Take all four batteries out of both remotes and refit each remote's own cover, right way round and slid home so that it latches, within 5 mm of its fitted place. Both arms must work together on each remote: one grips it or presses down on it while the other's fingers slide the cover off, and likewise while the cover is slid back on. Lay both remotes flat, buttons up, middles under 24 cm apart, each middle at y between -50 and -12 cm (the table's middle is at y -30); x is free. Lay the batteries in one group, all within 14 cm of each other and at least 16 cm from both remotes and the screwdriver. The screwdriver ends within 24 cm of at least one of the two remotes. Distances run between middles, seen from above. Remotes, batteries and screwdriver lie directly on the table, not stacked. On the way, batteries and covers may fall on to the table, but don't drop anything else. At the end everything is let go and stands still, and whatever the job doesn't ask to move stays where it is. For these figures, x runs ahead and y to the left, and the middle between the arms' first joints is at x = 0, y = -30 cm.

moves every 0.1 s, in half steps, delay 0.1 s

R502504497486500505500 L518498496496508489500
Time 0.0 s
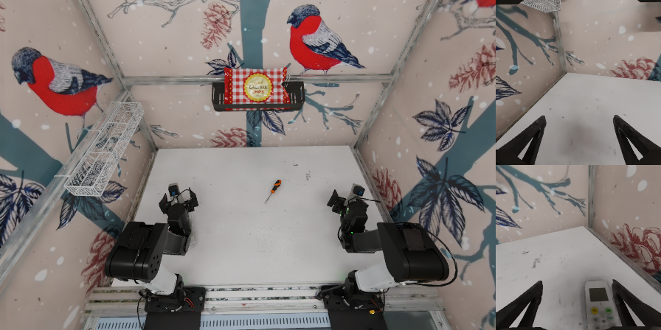C550 R607695376529525592595507468094 L428689375467514593594504533093

R505510494472498507500 L535496494493514477500
R508508493462498511500 L552490491488522466500
R508506496456498515500 L562492491486526459500
R507522490450498517500 L566502492481528456494
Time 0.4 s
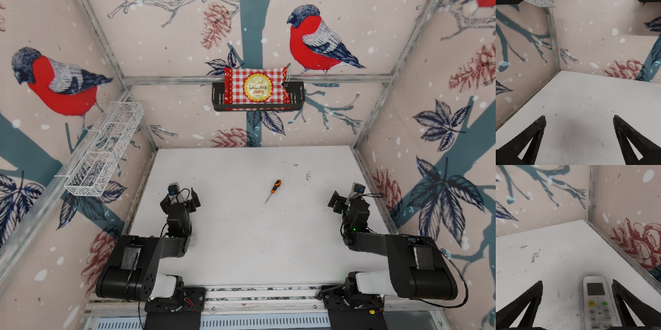C550 R607695376528535589595505468094 L432687374475519595596495526093

R504538481441496518500 L569512492477528455494
R504540475441496518500 L568514489477528455500
R502532474443496519500 L570508488477528455500
R501526473444496518500 L570500488479528454500
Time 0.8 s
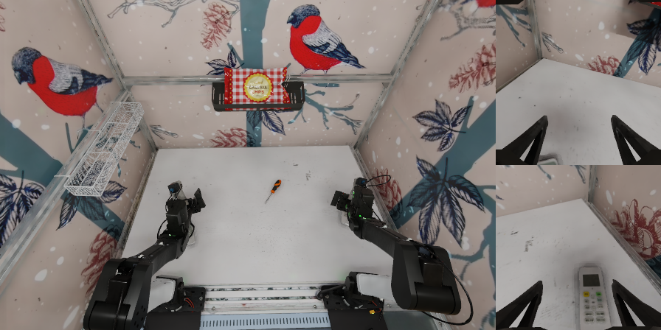C550 R609698375524558577595503468094 L442687373494530595596476514088

R501524473444498518500 L571494489481528453500
R502530471441498518500 L571490489482530454500
R501530468441496518500 L572488487483530452500
R503528467442496517500 L574482488485530454500
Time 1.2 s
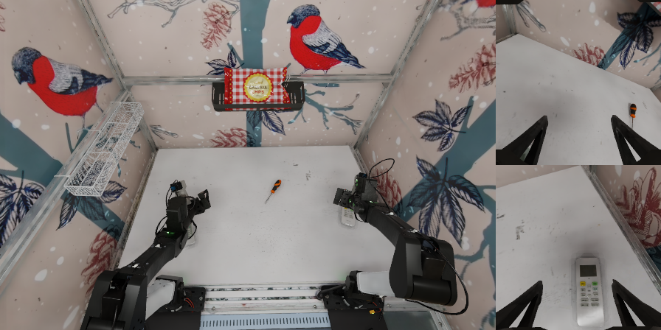C550 R610700373519577560594503467094 L451687371514539591590456505088

R501524466444496518500 L574476488486528452500
R499520464444496518491 L574472488488530453500
R499518462444496518491 L574470488488530453500
R499518462441494518494 L574470488488530453500
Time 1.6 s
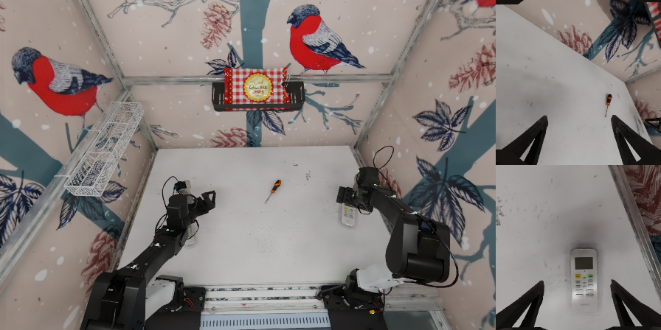C550 R612703372513591539594501467088 L461686368534541585578438499088

R499518459441494518500 L574472491488530453500
R498516456441494518500 L574472491488530453500
R497514450440496520500 L573466493489530452500
R495506454454496515500 L575454494493530452500
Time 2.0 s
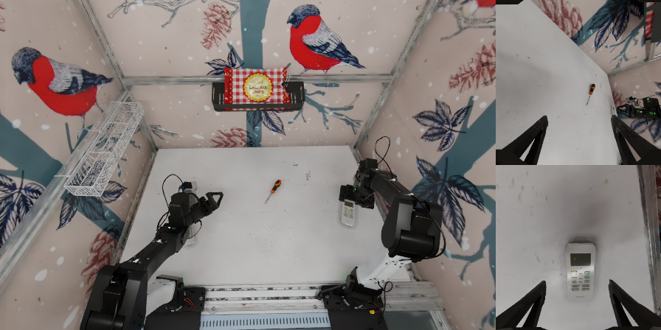C550 R614706371506599516595499468084 L470687366553540574562422498088

R491502458469498511500 L574448496496530452500
R489496462480498507500 L574448496497530450500
R492494471485498506500 L572448494497528450500
R493494480489498504500 L570448493497528450500
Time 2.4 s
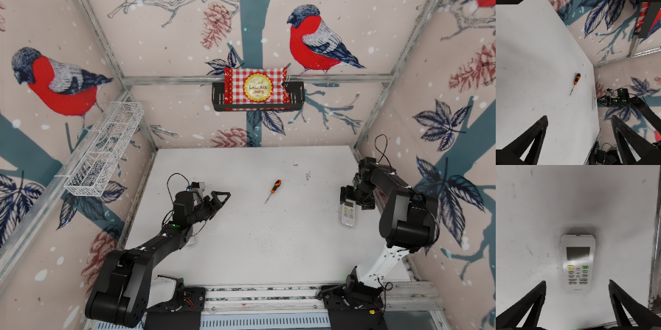C550 R614707368503600503595498469084 L480686364570533563543410499088

R493494482491498506500 L567446491499528452500
R495494486492498504500 L549452495501522463500
R497496490 L542456494503518467500
R499500494 L538458493503516470500
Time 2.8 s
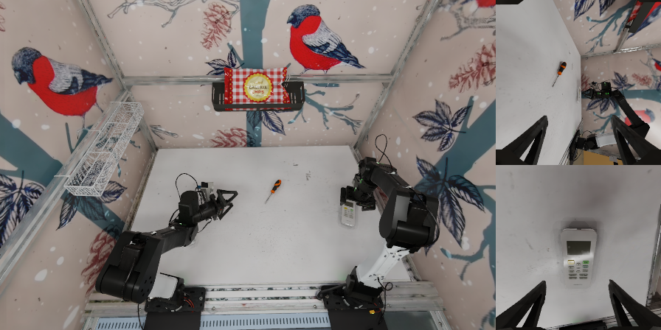C550 R613706366501600500595499470084 L489683363582521553524403501088

R501502496 L538464493503516472500
L528468493504514478500
L522468494504512481500
L521470496506510482500
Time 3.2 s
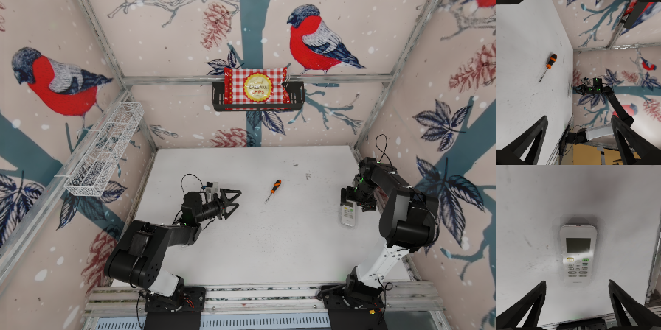C550 R613706365500600498595499470084 L494681362587512547513401503088

L524474495503510482500
L524476495503510482500
L521474496503510482500
L516474499505508486500
